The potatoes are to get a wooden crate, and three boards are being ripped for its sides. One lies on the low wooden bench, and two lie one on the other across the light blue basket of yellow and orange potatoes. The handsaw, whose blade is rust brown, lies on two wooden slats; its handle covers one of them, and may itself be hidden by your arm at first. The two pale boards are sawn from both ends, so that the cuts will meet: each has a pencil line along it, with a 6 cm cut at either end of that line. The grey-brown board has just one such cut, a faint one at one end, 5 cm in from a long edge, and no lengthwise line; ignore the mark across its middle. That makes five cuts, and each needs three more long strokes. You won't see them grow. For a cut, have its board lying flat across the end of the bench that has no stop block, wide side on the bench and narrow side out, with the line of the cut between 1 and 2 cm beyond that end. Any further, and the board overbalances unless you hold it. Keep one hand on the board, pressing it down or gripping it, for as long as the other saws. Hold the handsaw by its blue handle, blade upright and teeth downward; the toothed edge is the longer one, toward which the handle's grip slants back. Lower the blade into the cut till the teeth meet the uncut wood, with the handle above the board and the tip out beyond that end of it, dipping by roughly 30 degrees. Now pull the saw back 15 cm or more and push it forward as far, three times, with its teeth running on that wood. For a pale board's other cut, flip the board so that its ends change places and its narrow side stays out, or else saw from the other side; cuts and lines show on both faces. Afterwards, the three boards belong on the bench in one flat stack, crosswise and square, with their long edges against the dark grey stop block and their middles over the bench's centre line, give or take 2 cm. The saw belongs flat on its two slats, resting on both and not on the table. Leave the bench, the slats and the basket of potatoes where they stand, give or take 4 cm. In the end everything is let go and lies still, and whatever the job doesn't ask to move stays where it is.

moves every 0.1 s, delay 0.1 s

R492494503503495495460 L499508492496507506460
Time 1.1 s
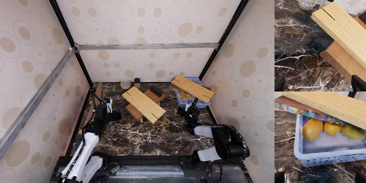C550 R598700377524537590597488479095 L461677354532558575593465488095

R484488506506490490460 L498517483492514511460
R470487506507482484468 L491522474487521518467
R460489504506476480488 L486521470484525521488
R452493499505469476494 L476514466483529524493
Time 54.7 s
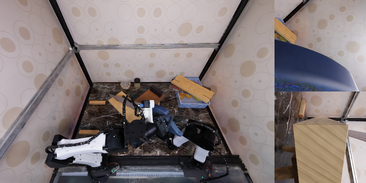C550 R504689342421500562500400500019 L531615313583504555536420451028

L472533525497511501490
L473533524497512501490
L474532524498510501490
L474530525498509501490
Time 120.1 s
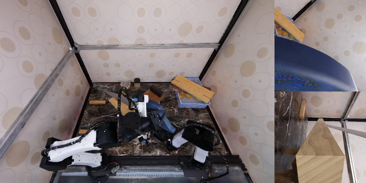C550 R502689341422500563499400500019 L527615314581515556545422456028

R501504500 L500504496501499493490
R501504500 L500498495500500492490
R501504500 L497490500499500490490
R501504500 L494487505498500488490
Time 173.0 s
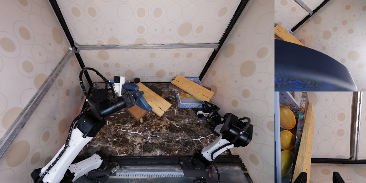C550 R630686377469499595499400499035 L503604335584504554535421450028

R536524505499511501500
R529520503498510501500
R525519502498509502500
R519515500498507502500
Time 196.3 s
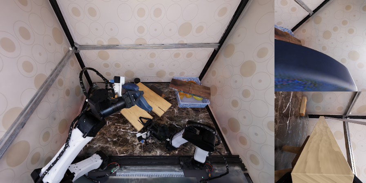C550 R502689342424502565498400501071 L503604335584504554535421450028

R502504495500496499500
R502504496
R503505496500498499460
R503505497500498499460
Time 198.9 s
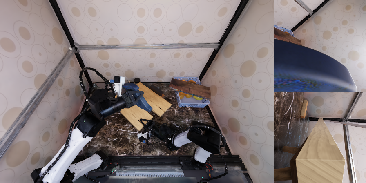C550 R502687341422504562496400501019 L503604335584504554535421450028

R499486500503500505490
R499486500503500505490
R499487500503500505490
R499487501503500505490
R499487501503500505490
R499487501503500505490
R499488501503501504490
R499488501503501504490
R499489501502501504490
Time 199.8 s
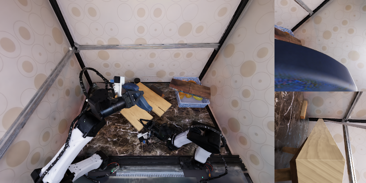C550 R502687340421503562496400500019 L503604335584504554535421450028

R500489502502500504490
R500489503502501504490
R500489503502501504490
R500489502502501504490
R500489502502501504490
R500489502502500504490
R500489502502500504490
R499489502502500504490
R499489501502500504490
R500490500502500504490
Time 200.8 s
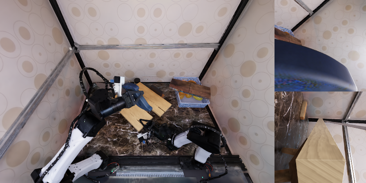C550 R502686340421502562497400500019 L503604335584504554535421450028

R500492500502500503490
R501493500502500503490
R501493500502500503490
R501493500502500503490
R501493500502500503490
R501493500502500503490
R501494500502500503490
R501494500
R501494500502500503490
R501496500501501502490
R501499500
R501502500500501501490
R500505500
R501508500499500500490
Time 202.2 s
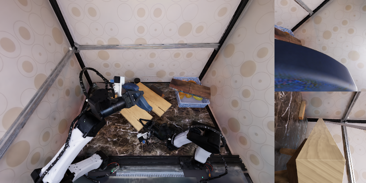C550 R501686340421502562497400500019 L503604335584504554535421450028

R501509500499500500490
R501509500498501500490
R501511499
R501510499
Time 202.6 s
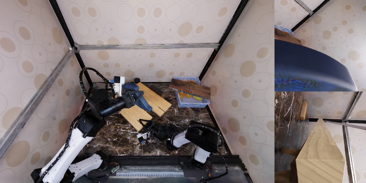C550 R501688341421502562497400500019 L503604335584504554535421450028

R501512499497501498490
R502515499497501497490
R502515499497501497490
R501517499496501497490
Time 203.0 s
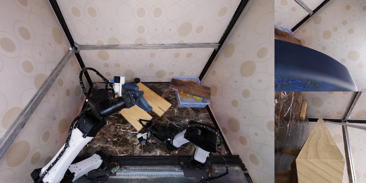C550 R501688341421502562497400499019 L503604335584504554535421450028

R501520499496501496490
R502520499496501496490
R502519499496501496490
R502519499495501496490
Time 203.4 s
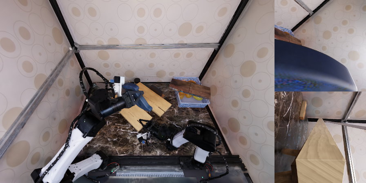C550 R501688341421501562498400499019 L503604335584504554535421450028

R502519499495501496490
R502519499495501496490
R502518499496501495490
R502518499496501495490
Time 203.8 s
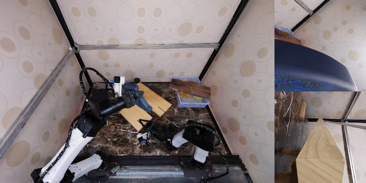C550 R501688341422501562499400500019 L503604335584504554535421450028

R503517500496501495490
R503517500496501495490
R503516500496501494490
R503516500497501494490
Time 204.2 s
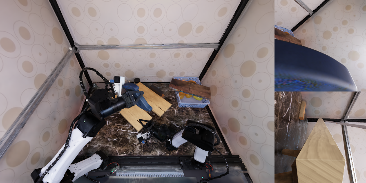C550 R501689341422500562500400500019 L503604335584504554535421450028

R503516500497501494490
R503516500497501494490
R503516500497501494490
R503515500497501494490
R503515500497501494490
R502515499497500495490
R502515499497500495490
R502515499497500495490
R502514499497500495490
R502514499497500495490
R502513499497500495490
R502512499498500496490
R502512499498500496490
R501511499498500496490
R501511499498500496490
R501511499498500496490
R501511500498500496490
R500510500498500496490
R500509500498500496490
R500509499498500496490
R501510500498500497490
R500509500498500497490
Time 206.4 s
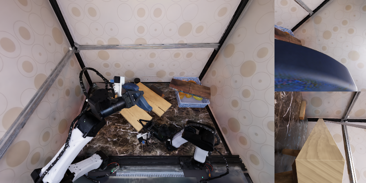C550 R501689341422500562499400500019 L503604335584504554535421450028

R500509500498500497490
R500508500498500497490
R500509500498500497490
R500509500498500497490
R500509500498500497490
R500509499498500497490
R500504500499500498490 L502500501500496501490
R500500500500500500490 L504501501499492502490
L513500494499492502490
L518499488499493502490
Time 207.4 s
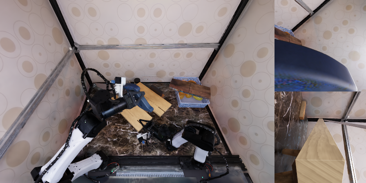C550 R501689341422501562499400500019 L506604333583505555537421451028

L523497483500494502490
L524495480500495501490
L525495480499496501490
L526495479499497501490
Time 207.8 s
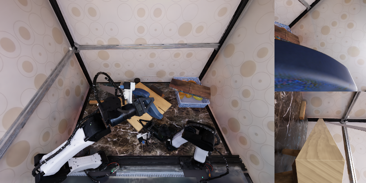C550 R501689341422501562499400500019 L517604323585506552537422449028

L521497484499497500490
L517499487499497500490
L510506493499496500490
L507511496499496500490
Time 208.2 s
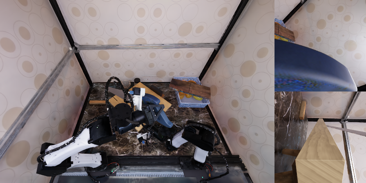C550 R501689341422501562499400500019 L524604316586507550536423448028

L504511499499496499490
L505514499499497499490
L504521498
L503527496
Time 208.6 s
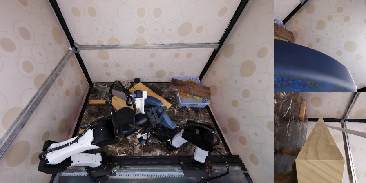C550 R501689341422501562499400500019 L527606314586505552536422448028

L502532495499499502490
L502532495499499503490
L502527496499500502490
L501523495499501502490
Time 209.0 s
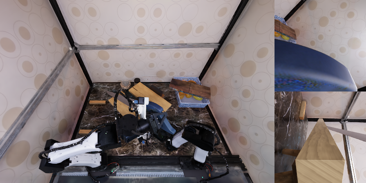C550 R501689341422501562499400500019 L528616313586507551537424447028

L497517500
L495513504
L493511508
L491511510
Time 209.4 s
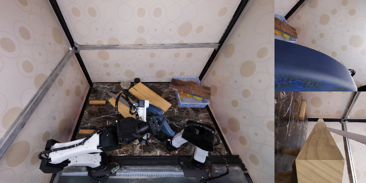C550 R501689341422501562499400500019 L528618313586506551536423447028

L491513510498501501490
L492514509
L493514508498502501490
L494513508498502501490
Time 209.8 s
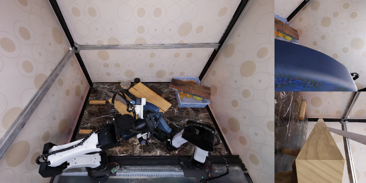C550 R501689341422501562499400500019 L525620317585506552536423448028

L493513508
L493511508
L493510508
L493509508
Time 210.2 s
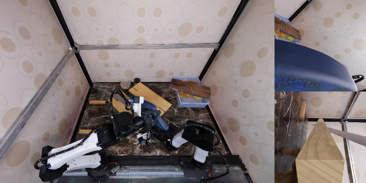C550 R501689341422501562499400500019 L523622321585506552537422449028

L493510508499502499490
L493510507
L493509507499503499490
L493506507499503499490
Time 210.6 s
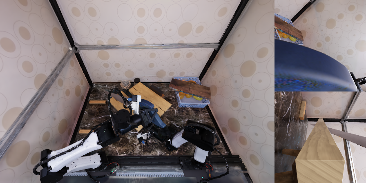C550 R501689341422501562499400500019 L520625325585507552537422449028

L493504507500503498490
L493503506500503498490
L494506504500504499490
L496509502499506500490
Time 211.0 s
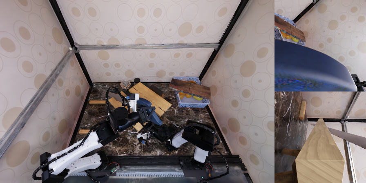C550 R501689341422501562499400500019 L517627329585507552538422450028

L491502503500505499490
L486494505501504498490
L483492504502503497490
L482494502502503497490
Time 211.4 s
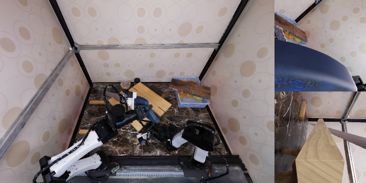C550 R501689341422501562499400500019 L513628333585507552537421451028

L486499501502502498490
L489505503502501499490
L494509503
L496510503500500500490
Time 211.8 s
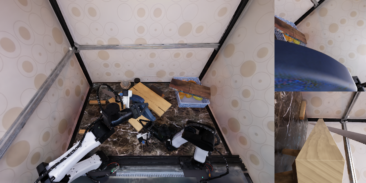C550 R501689341422501562499400500019 L509628335585505552535421450028

L497506501
L497501500
L497499500
L497498500
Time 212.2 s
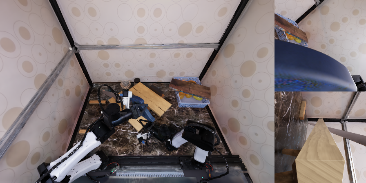C550 R501689341422501562499400500019 L509630335586506551536421450028

L497498500
L497498500
L497498500
L498498500
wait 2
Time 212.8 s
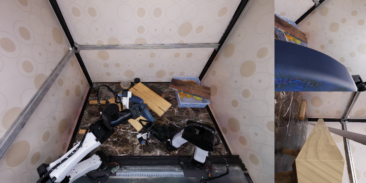C550 R501689341422501562499400500019 L509630335586505551535421450028

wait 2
L502503500
L503505499499500499490
L502507501497499498490
L500506503496497498490
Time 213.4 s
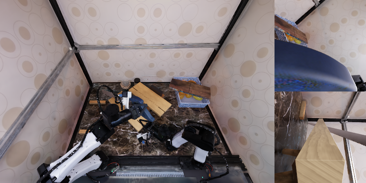C550 R501689341422501562499400500019 L509631335585505552535421450028

L502501500495494498490
L505499497494492500490
L516494486494492501490
L523488479493492502490
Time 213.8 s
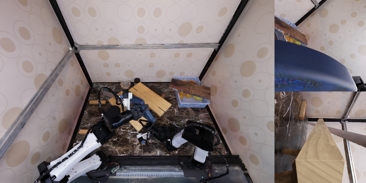C550 R501689341422501562499400500019 L512630332584503554535421449028

L531483471493493503490
L535484469493493504490
L536487468494494505490
L537489467494494506490
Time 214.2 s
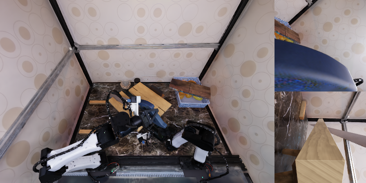C550 R501689341422501562499400500019 L524620319584502554534421449028

L537489466494496506490
L537489464495498506490
L532493469495499506490
L527496473496500506490
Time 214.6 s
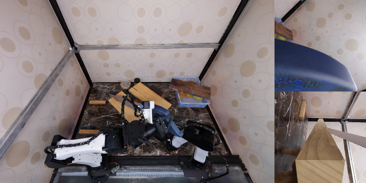C550 R501689341422501562499400500019 L537612306585503553535421449028

L518503482496501505490
L512508487496502505490
L503514496497504505490
L498517501497506505490
